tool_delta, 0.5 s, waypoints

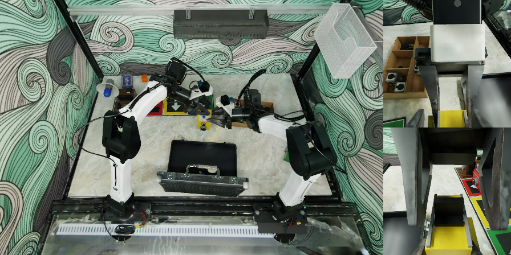R 68 726 498, -96 23 12, 13 2 99, 34. L 54 680 506, 86 49 -15, -17 0 -99, 46. Camera 888, -1 85 52, 100 2 0

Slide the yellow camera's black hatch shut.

R501503494498501500484 L497502498499499498501
